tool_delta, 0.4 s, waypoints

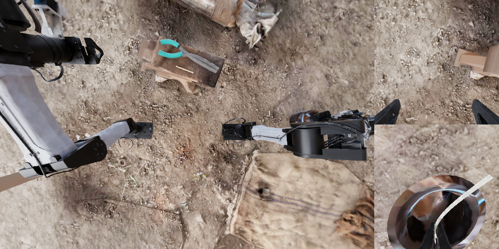R 664 632 -2, 39 91 11, 40 -7 -91, 5. L -338 414 231, 0 89 45, 100 0 0, 94. Camera 718, 0 100 -3, 100 0 0

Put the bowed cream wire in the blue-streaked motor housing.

R499500519500503501495 L500500500500500500501
